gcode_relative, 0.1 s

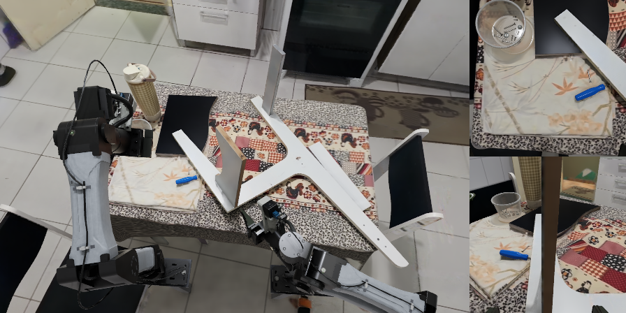R 163 -51 173, 78 60 -16, 60 -80 -6, 60. L 274 272 298, 49 1 -87, -2 -100 -2, 92. Camera -103 -14 925, 49 2 -87, 6 -100 1

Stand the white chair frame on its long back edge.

T1 G91 G1 X-0.1 Y0.7 Z-0.8
